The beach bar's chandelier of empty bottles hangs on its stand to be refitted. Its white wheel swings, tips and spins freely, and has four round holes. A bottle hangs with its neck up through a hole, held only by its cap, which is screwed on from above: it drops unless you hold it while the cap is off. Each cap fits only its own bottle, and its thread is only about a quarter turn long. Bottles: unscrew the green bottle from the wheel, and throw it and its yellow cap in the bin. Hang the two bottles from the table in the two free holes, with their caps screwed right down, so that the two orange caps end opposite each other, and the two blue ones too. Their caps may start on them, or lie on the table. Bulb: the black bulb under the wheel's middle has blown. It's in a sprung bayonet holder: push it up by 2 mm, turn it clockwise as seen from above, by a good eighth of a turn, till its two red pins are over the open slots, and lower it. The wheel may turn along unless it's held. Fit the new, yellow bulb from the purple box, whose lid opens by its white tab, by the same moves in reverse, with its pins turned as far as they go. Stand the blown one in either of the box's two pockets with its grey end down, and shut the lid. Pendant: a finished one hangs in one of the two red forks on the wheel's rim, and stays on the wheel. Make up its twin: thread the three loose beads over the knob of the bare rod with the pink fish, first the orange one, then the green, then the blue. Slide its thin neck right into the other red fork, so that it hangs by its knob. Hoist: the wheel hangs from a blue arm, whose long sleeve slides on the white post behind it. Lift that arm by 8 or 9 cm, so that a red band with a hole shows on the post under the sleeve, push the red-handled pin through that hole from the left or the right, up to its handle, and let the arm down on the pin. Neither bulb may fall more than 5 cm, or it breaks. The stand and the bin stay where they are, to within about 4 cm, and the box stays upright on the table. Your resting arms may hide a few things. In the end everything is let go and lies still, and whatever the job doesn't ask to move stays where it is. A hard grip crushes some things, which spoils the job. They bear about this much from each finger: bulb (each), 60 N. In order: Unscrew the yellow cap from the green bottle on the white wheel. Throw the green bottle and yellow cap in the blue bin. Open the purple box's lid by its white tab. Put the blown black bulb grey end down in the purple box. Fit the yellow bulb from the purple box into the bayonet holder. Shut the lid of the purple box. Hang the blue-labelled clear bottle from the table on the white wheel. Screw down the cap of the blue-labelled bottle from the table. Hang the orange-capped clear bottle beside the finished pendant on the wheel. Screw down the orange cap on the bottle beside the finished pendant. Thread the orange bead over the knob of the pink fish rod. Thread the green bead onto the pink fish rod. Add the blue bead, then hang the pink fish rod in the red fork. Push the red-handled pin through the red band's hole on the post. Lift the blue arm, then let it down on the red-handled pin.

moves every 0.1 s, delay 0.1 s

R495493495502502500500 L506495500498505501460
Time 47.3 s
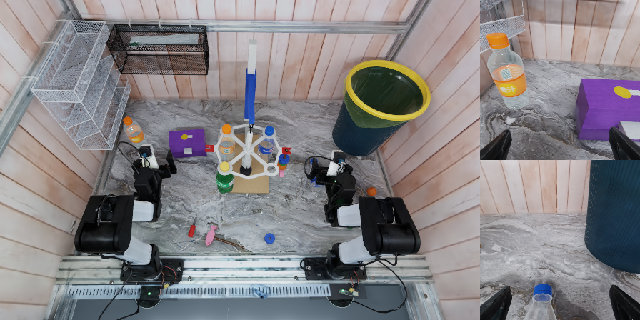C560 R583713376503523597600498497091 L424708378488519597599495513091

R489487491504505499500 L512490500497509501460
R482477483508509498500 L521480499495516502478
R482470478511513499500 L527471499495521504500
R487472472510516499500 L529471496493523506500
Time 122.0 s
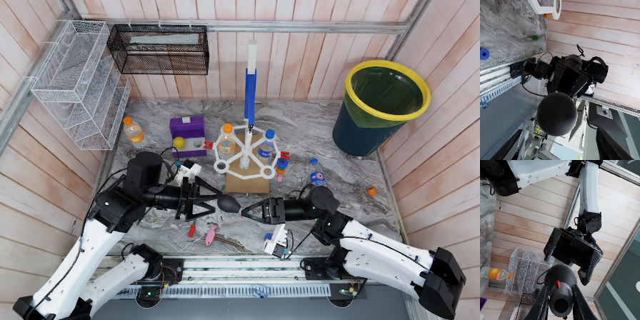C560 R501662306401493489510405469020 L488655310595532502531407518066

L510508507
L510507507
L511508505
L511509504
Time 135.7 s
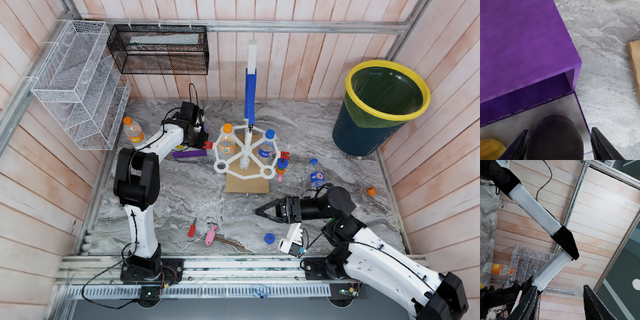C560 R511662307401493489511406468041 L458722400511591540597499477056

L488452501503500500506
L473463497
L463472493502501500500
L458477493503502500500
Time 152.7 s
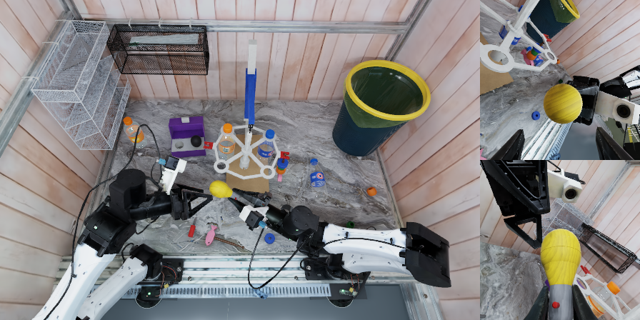C560 R495667321412486546546446571020 L479659315589530534545430444066

R524545498469499494500 L498517499517500507500
R524548497468499494500 L499514502519499506500
R525549496467500494500 L500512504520498506500
R525548495467501494500 L502512506520498505500
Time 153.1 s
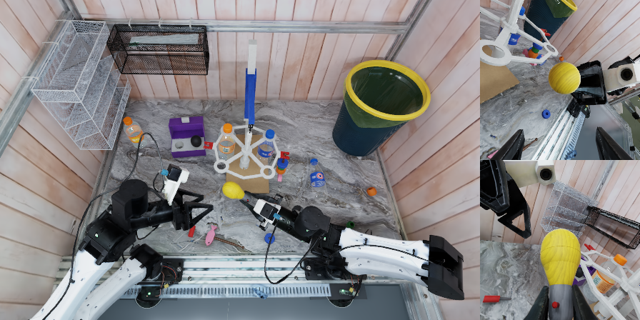C560 R503672321412496548546465582020 L480664312589530535546442433066

R525547494467502495500 L503512509520497505500
R524546494467503495500 L504512511520497504500
R524546494466504495500 L506511512521497504500
R524543494466505495500 L508510514522497503500
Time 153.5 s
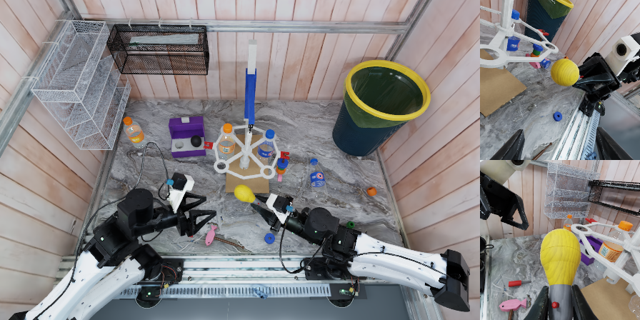C560 R511678320413507549548489587020 L481669312588528538547457423066

R524539494467506496500 L510510514522497502500
R523532493468507497500 L513510515522497502500
R522526494468508498500 L515509515522497501500
R521518494469509498500 L520509515523497500500
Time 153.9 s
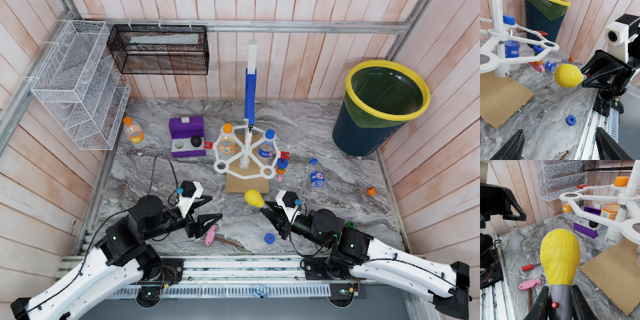C560 R518685318416522550553514584020 L485676313588525541547473416066

R520513495470510499500 L523511515522497500500
R519513494470510498500 L526513514522497500500
R518514494470510497500 L527510512523496499500
R517514494470511496500 L527507510523496498500
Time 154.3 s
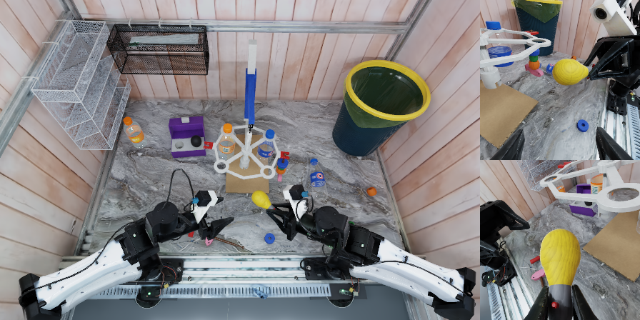C560 R523686317420534549560536572020 L494684314588522542544491411066

R515514494470511496500 L527504508523496497500
R513515494470511495500 L524500508523496497500
R512515494470511494500 L522498506524496496500
R511514493471511494500 L519494505524496496500
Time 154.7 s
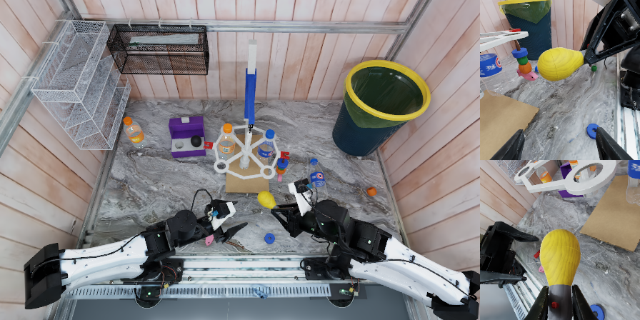C560 R526687316426548547567552553020 L504692314588519543542510410066

R510513493471511494500 L518493504523496496500
R509513493472511494500 L516491505522496497500
R509513494472511494500 L514489506522496496500
R507513493472511494500 L512490507521496497500
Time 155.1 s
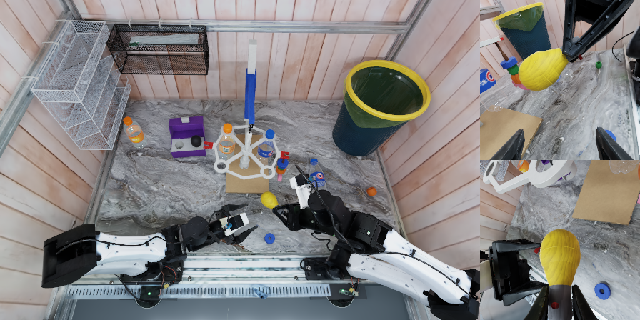C560 R527687316432561541573560531020 L511697314588515545539529413066

R506512493472512494500 L512492507521496499500
R505511492472512494500 L511490507520496499500
R506510492474511494500 L511488506519496499500
R507510492479509494500 L509485506515497497500
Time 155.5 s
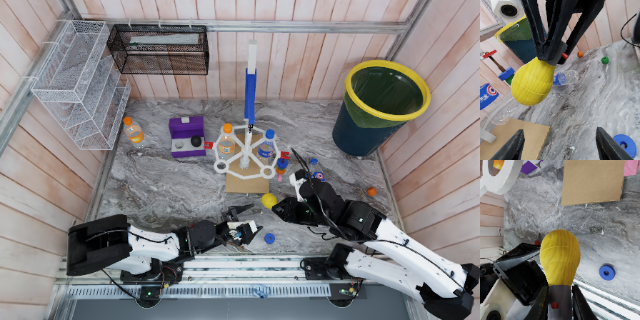C560 R527688316439573532578562506020 L515700315587511547537547420066

R508510491481507495500 L508483506514497496500
R507510491482507495500 L508484506512497496500
R507508491481507495500 L508487506512497498500
R506507491485505495500 L506488505509497497500
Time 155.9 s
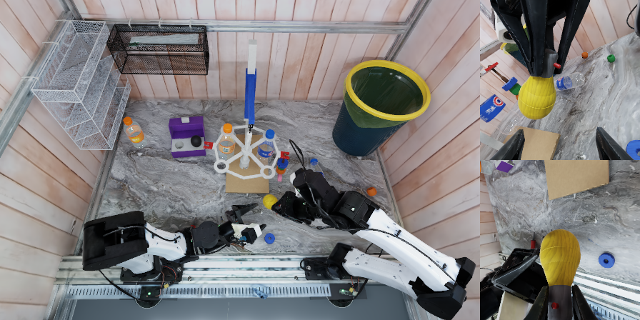C560 R527689317444579525580559489020 L518700316587507549537557427066

R507507491486505495500 L506489504508497497500
R508507490485505495500 L506491504508497498500
R508507491487504495500 L505492504506498498500
R507507491490502496500 L502491503504498497500
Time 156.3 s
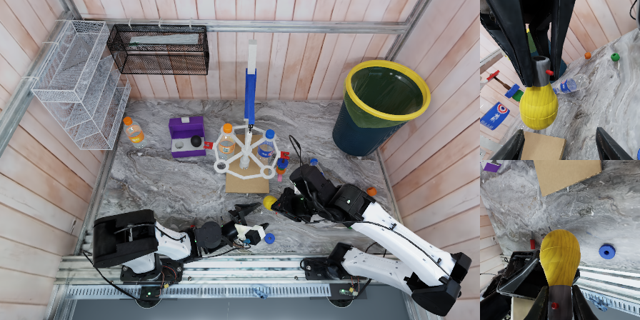C560 R527689317447582519579557478020 L520700316587504549536564432066

R507507490493501496500 L500491503502498497500
R507506490495500496500 L500492503501498497500
R507506491495500496500 L500493503500498497500
R507506492496500496500 L500493503500498497500
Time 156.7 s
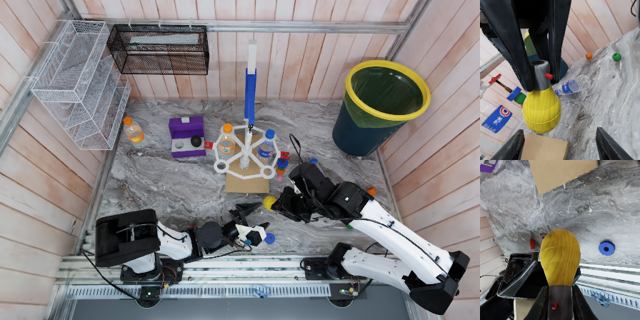C560 R527689316447583517579555474020 L521699317587503549536566433066

R506505493496499497500 L500494503500498497500
R504504495498499498500 L500495502500498497500
R502502496 L500497501
R501501499
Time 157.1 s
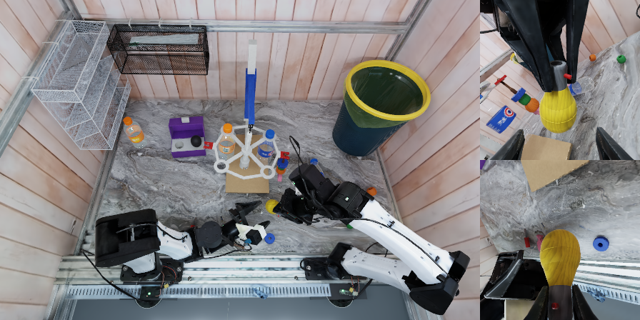C560 R528691314450585514581552473020 L521697317586500551538565435066

L500502499
L500502499
L500502499
L500502499
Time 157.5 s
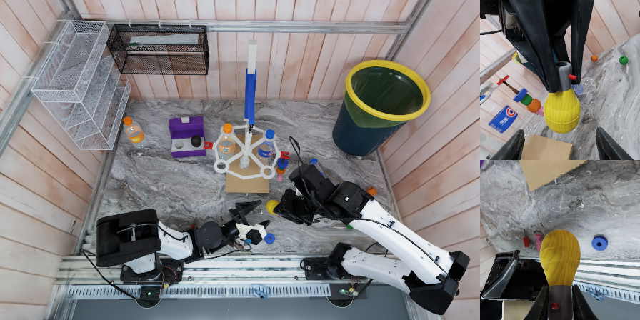C560 R529691314450585514581552472020 L521697317586500551539565435066

L500502499
hold
hold
hold
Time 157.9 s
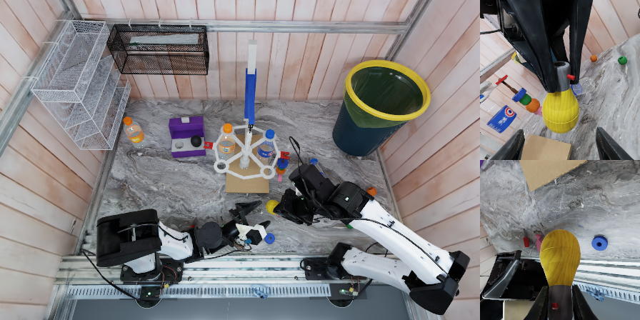C560 R529691314450585514581552473020 L521697317586500551539564434066

hold
L506501504
L512501508
L517501511
L516498510
L512498510
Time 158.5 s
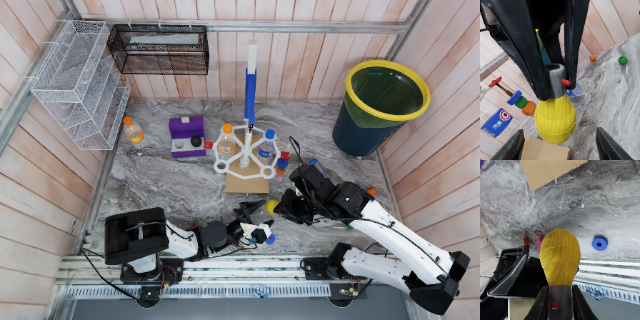C560 R529691314450585514581552473020 L525698319586501551539565434066

L507498507
L507499506
L507500506500502500500
L508499507
